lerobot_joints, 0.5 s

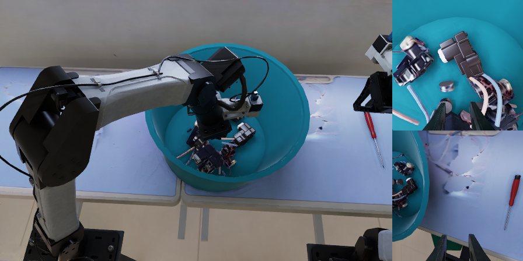R joints -7 84 77 -74 -18 -13, 286 -292 179, 19 29 -94, 17 -95 -26, 28. L joints -45 113 83 -47 8 28, 281 -3 54, 6 -27 -96, -96 -27 1, 32. Camera -72 7 719, 47 6 -88, 7 -100 -3
{"right_j1.pos": -6.8, "right_j2.pos": 83.9, "right_j3.pos": 77.5, "right_j4.pos": -74.0, "right_j5.pos": -18.2, "right_j6.pos": -13.4, "right_grip.pos": 31, "left_j1.pos": -45.1, "left_j2.pos": 112.7, "left_j3.pos": 82.8, "left_j4.pos": -46.6, "left_j5.pos": 8.4, "left_j6.pos": 28.3, "left_grip.pos": 34}

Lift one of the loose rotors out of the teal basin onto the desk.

{"right_j1.pos": -6.8, "right_j2.pos": 83.9, "right_j3.pos": 77.5, "right_j4.pos": -74.0, "right_j5.pos": -18.2, "right_j6.pos": -13.4, "right_grip.pos": 32, "left_j1.pos": -47.4, "left_j2.pos": 128.3, "left_j3.pos": 104.7, "left_j4.pos": -64.6, "left_j5.pos": 0.7, "left_j6.pos": 21.2, "left_grip.pos": 38}
